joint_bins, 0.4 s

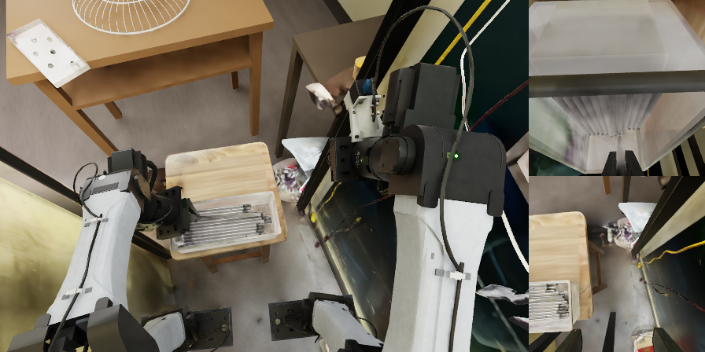R joints -12 76 98 -83 -7 -12, 272 -189 307, 49 2 -87, 2 -100 -1, 50. L joints 11 84 57 -65 28 -83, 241 114 101, 6 -47 -88, 100 7 3, 8. Camera 62 -5 732, 40 -8 -91, -9 -99 4

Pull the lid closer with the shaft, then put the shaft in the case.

128 128 128 128 128 128 137 127 129 122 136 122 126 12
